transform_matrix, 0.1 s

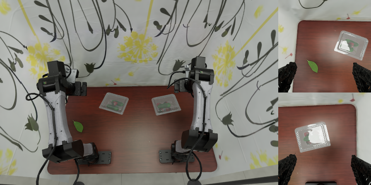R 289 -279 278, 37 1 -93, -6 -100 -3, 94. L 276 292 314, 49 3 -87, 1 -100 -3, 94. Camera -176 -32 969, 55 0 -84, -2 -100 -1
right matrix: 0.925 -0.057 0.375 0.289 -0.065 -0.998 0.009 -0.279 0.373 -0.033 -0.927 0.278; gripper: 0.094
left matrix: 0.872 0.006 0.489 0.276 -0.008 -1.000 0.027 0.292 0.489 -0.027 -0.872 0.314; gripper: 0.094

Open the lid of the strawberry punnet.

right matrix: 0.933 -0.188 0.308 0.308 -0.193 -0.981 -0.016 -0.275 0.305 -0.045 -0.951 0.247
